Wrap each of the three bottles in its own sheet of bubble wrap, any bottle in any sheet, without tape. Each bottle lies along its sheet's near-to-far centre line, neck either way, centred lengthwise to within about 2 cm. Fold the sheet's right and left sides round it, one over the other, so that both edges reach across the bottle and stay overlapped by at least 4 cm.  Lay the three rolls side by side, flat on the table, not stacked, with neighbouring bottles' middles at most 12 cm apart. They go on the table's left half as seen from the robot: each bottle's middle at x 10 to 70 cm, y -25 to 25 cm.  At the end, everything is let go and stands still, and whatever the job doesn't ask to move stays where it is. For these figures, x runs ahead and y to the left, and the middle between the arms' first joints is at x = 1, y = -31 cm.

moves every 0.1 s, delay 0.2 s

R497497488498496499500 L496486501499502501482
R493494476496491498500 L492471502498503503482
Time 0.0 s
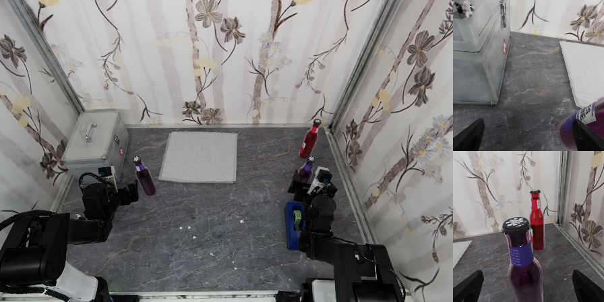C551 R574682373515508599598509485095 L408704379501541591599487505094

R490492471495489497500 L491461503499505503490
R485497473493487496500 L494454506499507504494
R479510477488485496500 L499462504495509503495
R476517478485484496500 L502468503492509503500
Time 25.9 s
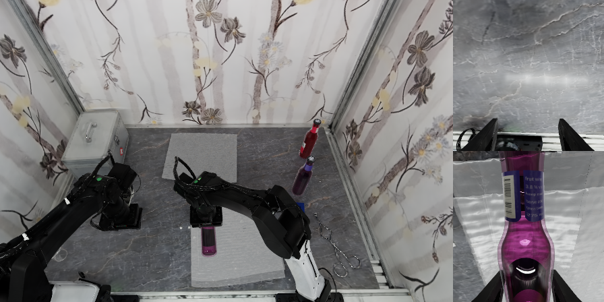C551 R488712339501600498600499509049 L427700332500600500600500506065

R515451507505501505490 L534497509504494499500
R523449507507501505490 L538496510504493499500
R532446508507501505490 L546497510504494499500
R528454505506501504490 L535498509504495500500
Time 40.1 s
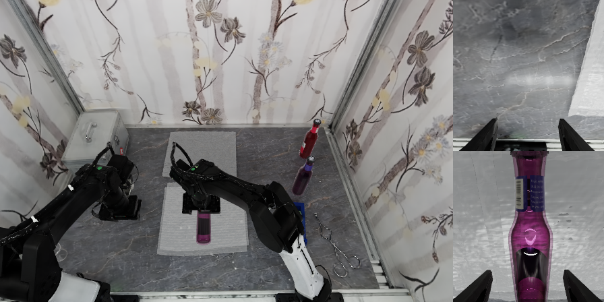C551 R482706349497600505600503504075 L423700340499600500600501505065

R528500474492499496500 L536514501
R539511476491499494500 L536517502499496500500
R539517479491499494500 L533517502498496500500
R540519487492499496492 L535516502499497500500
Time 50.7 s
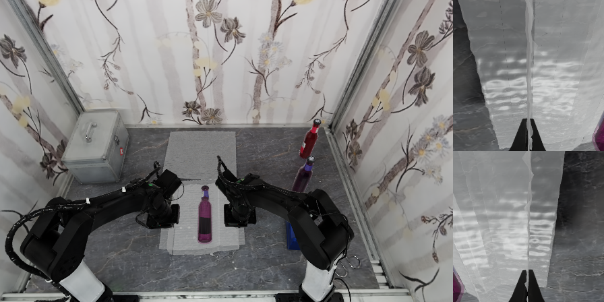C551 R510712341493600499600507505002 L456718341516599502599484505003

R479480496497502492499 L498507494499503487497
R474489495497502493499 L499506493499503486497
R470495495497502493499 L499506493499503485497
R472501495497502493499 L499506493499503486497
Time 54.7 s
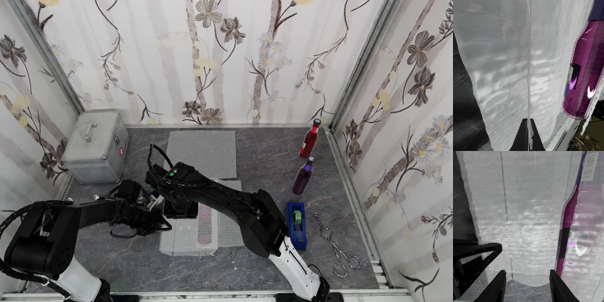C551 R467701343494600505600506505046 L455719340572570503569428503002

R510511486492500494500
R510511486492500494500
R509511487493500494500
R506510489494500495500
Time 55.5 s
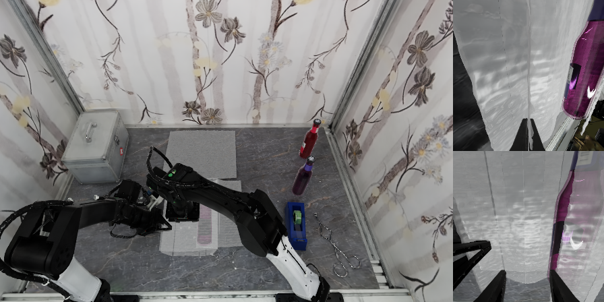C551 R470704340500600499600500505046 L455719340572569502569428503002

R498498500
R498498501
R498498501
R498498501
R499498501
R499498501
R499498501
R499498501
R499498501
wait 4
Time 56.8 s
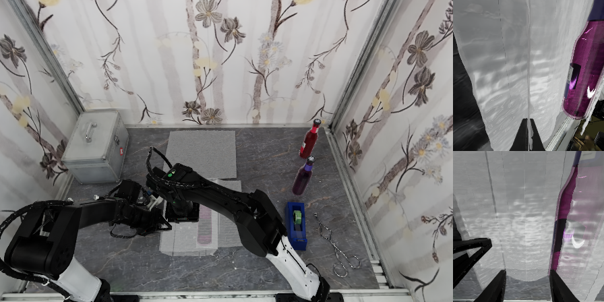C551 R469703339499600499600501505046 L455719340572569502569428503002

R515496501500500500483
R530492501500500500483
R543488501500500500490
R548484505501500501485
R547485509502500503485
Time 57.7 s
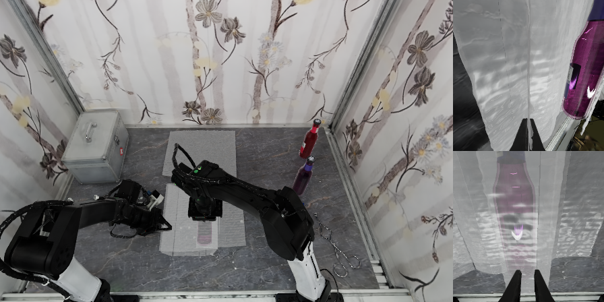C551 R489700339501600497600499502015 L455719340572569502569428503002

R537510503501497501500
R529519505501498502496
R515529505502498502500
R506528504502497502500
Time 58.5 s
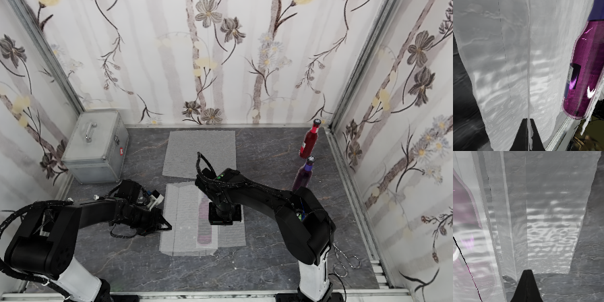C551 R501709340500600499600500503000 L455719340572569502569428503002

R481511498
R484503502
R491495502
R495490500
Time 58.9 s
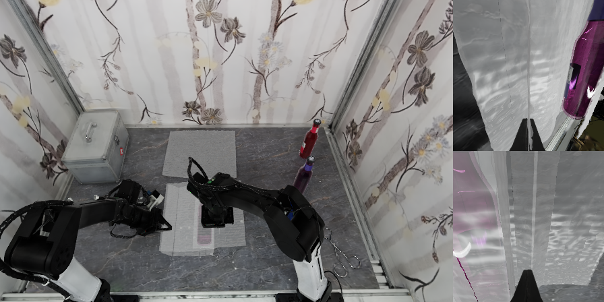C551 R495713340499600499600501506000 L455719340572569502569428503002

R494486498
R492485496498501498500
R487488495497501497500
R482493495497501496500
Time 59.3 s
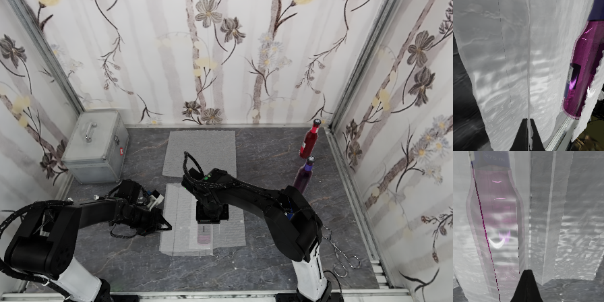C551 R490708341496600501600503505000 L455719340572569502569428503002

R475499494497501496500
R472503493496501496500
R473508494497501495500
R476512495497501495500
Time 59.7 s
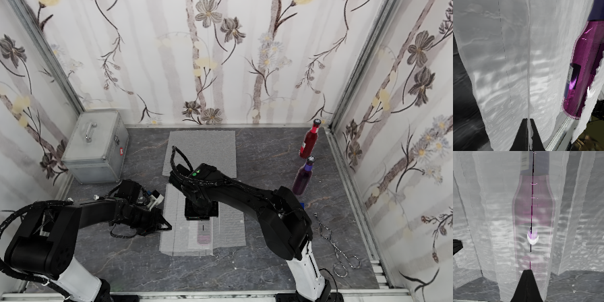C551 R481703341495600502600505506000 L455719340572569502569428503002

R488522495497502495500
R498531496497502495500
R506535498498502496500
R508539499498501497500
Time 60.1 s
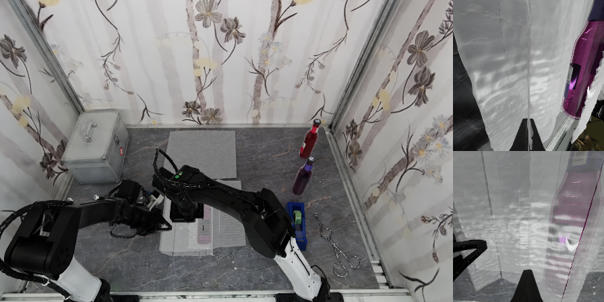C551 R472705340496600501600504506000 L455719340572569502569428503002

R510533500499501497500
R511524502
R509515503
R509509503
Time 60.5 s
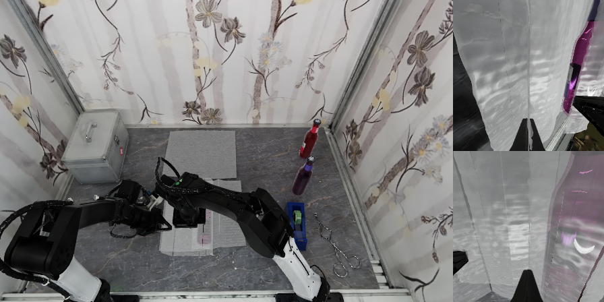C551 R474713339499600499600501505000 L455719340572569502569428503002

R504499503
R500492503
R496479502500500499520
R492469503500501499520
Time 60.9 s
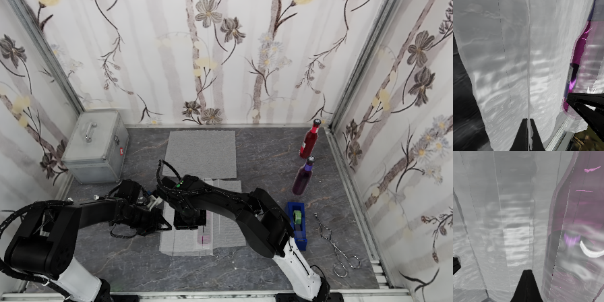C551 R474714338499600499600501505000 L455719340572569502569428503002

R493475500498501497540
R496487496497501495527
R503502492496500493514
R508510492495500492500
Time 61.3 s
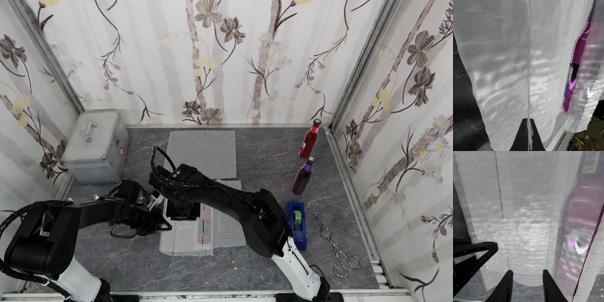C551 R468702342493600503600507505039 L455719340572569502569428503002

R509511494496500493500
R507509498497501495500
R506509499498501497500
R504508499499501497500
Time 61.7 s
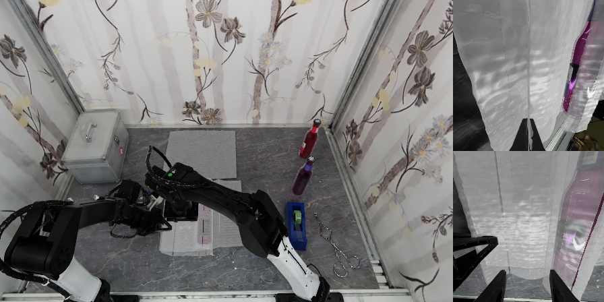C551 R468702340497600500600503505046 L455719340572569502569428503002

R504508500
R504507500
R503505500
R503503500
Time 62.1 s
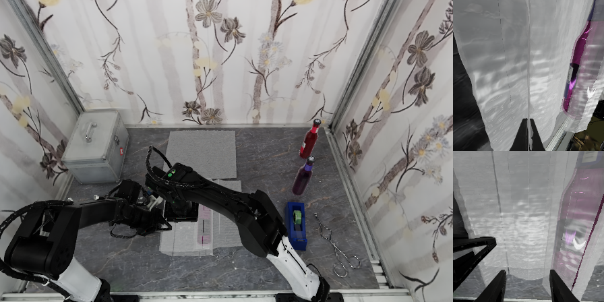C551 R468703339498600499600502504046 L455719340572569502569428503002

R503501500
R502501500
hold
hold
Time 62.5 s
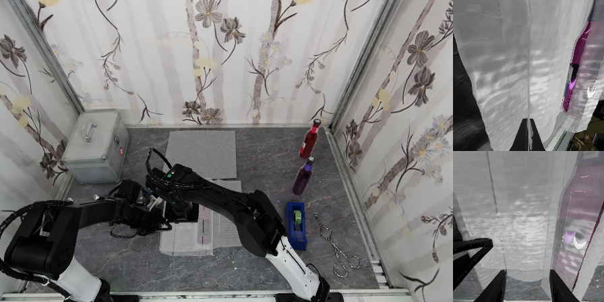C551 R469704339499600499600501504046 L455719340572569502569428503002

hold
R511489501
R522478501
R531468501
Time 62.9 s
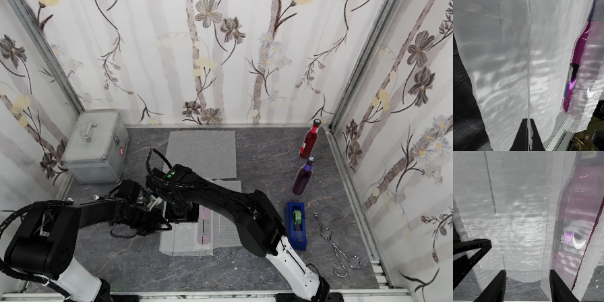C551 R469704339500600499600500504046 L455719340572569502569428503002

R537459504502499504514 L503494500500500505498
R540457505503498505514 L506489500500500510498
R543464503502498504508 L508484501500500514498
R528475502502497503500 L507485501500500510498
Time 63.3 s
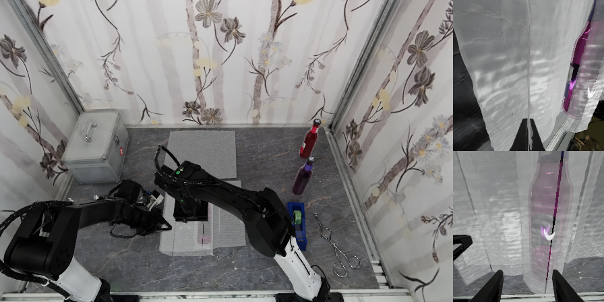C551 R479700339503600497600498502056 L455719340570571502571430504002

R529483502502496502511 L509483501500499509498
R533486503503495503510 L511482501500499510498
R541485503504495503505 L515478502500500512498
R531481506506496504500 L513480502500500508498
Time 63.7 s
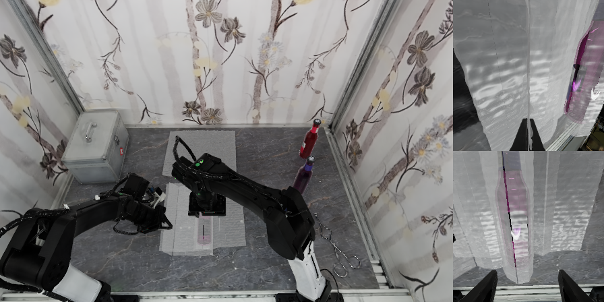C551 R490694340502600497600498503067 L456716340558581502581442504002

R529481510509494505500 L513480502500499509498
R530485511512492505500 L515480501500499510498
R538489510513491504500 L519476502500499511498
R529488511512493504500 L516480502500499508498
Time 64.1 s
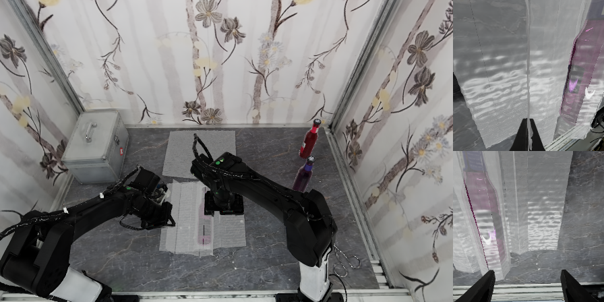C551 R502692340502600500600498504070 L460712340547588501588453503002

R527486515514491505505 L514485501499499509498
R528488517516490506505 L515489501499499511498
R536490516518489505500 L520488502499499513498
R527488515516491505500 L517491502499499509498
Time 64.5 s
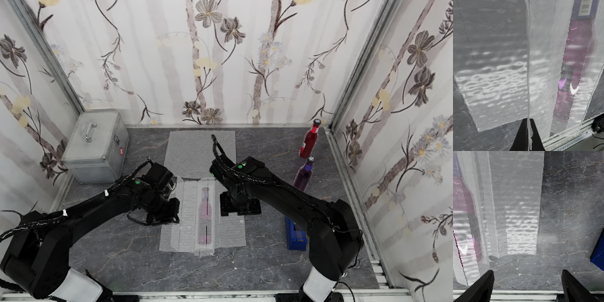C551 R515691341501600508600498509073 L464705340536593501593464504002

R524487518517489505500 L517493502499499510498
R526488519518488505500 L518495501499499511498
R534491518519488505500 L524493502499499512498
R525488516516490505500 L520495502499499508498
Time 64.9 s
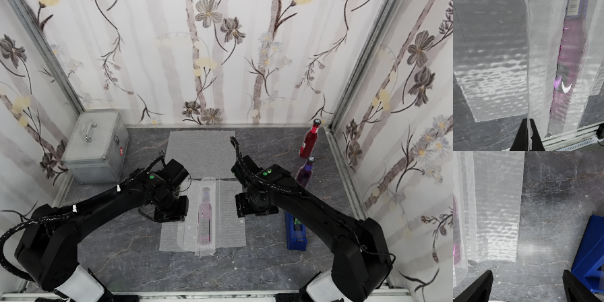C551 R526691343498598520599499515074 L468703340523597501597477503002

R522486518517488506505 L522498501499498508498
R523487519518486506505 L524500501499498509498
R532489517519486507500 L530500502499498510498
R521487515516487506500 L525501502500498507498
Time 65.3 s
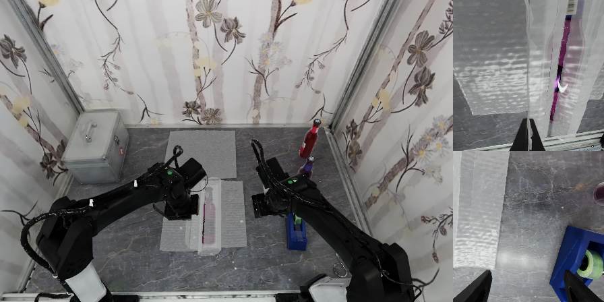C551 R539691346495595531598499520078 L474701341512599500599488503002

R517485517518485507500 L524504501500498505498
R518485519519484507500 L522507500499498505498
R528487518520484508500 L528509501499498505498
R518485517518486507500 L524508501500498503498
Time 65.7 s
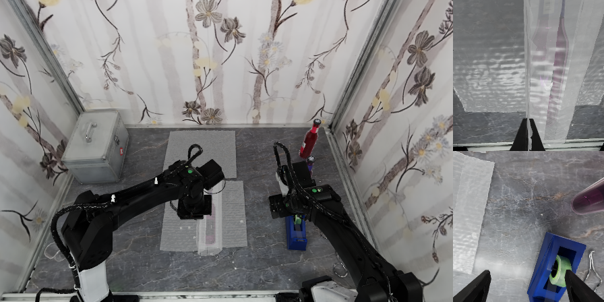C551 R551691348490591540597499525079 L481701341503600500600497503002

R514483519520483507505 L517506501500498501522
R516484520522481507505 L511504501500498499522
R523484519523482508500 L511503502500499498516
R521486522527481508500 L514504502500500498523
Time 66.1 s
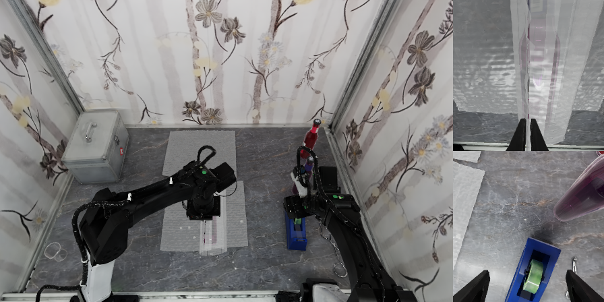C551 R562692351483586548595502530082 L486703341498600500600502504015

R514489526530478509500 L519504502500500498523
R509493528532477511500 L526506501500500498512
R507492530534478511500 L531507501
R504489532536479511500 L536509500
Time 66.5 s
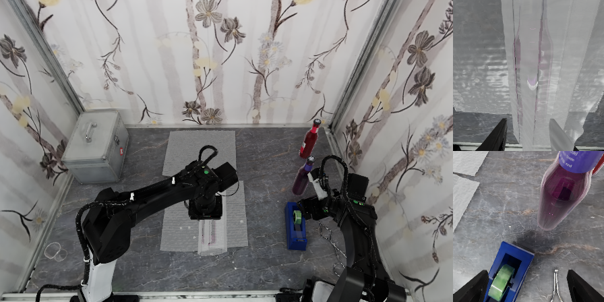C551 R573694354472576559593506537083 L488703342498600500600502505045

R504486532537480511500 L540509501
R506485531538481511500 L532518500
R508484529538481512500 L525527499
R509484527537482512500 L515533499
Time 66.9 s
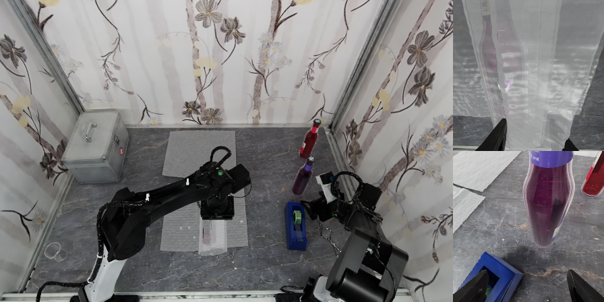C551 R578700361454557568587511549083 L497705342498600500600502504045

R510483525537482512500 L513535500
R506477519531486507500 L511529500
R503470513525489502500 L509525500
R500466508520492499500 L508507499
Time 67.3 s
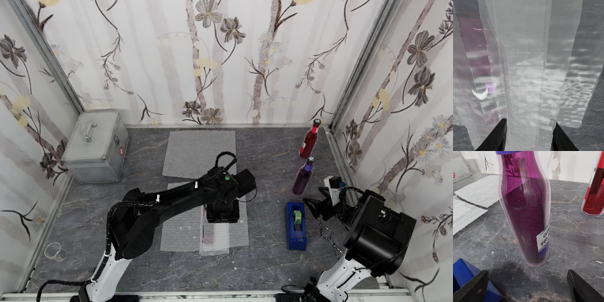C551 R581706368440533573580513559083 L501711342498600501600502504045

R500471505515493499500 L508491498
R500477503512495499500 L505476498
R499480502510495499500 L502464498
R500484501508496499500 L500473496
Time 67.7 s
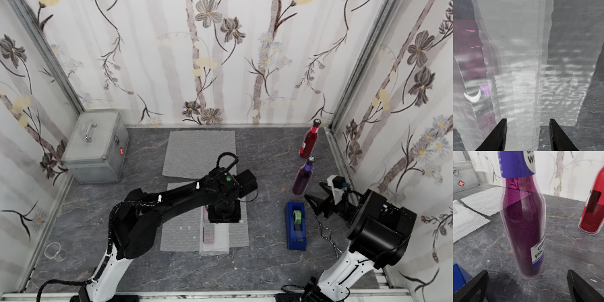C551 R582702370437523574577506564083 L502710343499600501600501505045

R500488500505497500500 L487481494497500500516
R500492500503499499500 L479486494497501500516
R499496499 L478484495498501499509
L480483499500501496523
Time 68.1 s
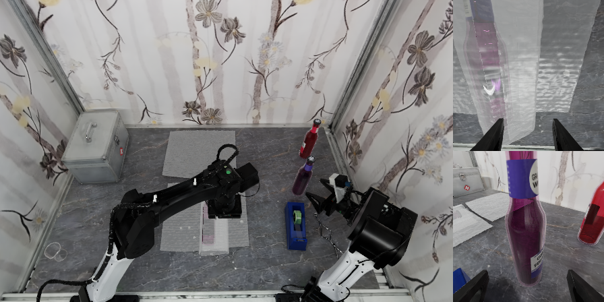C551 R582699371434518573575502567083 L500703342497600500600503505056

L485486500501502495523
R499503499 L488492499501502495512
R499503499 L494495501501502495500
R499503499 L498496502502502494500
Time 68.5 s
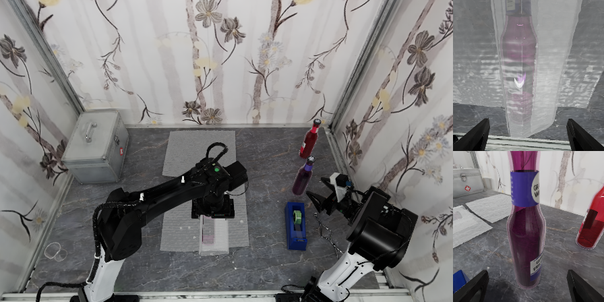C551 R582697371434517573574500567083 L491700341494600498600506506083

R499503499 L500495503502502494500
R499503499 L500494503502502494511
R499503499 L500493504502502494511
R500502500 L499494503502501494506
